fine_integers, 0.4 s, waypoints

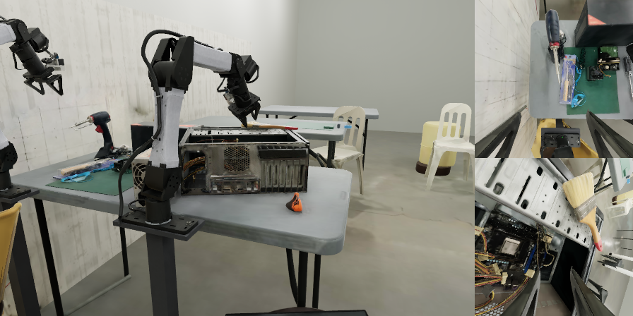R 456 -399 227, 61 -5 -79, 64 -56 52, 41. L 270 354 328, 48 0 -88, -1 -100 -1, 92. Camera -613 -773 393, 90 35 -26, 37 -93 0
45646,-39920,22704,23871,12391,7727,4061,27016,35367,32827,-30393,104,-7802,9180

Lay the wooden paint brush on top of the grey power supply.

57212,-47464,22640,18267,16905,8282,4030,27017,35366,32840,-30391,109,-7812,9180
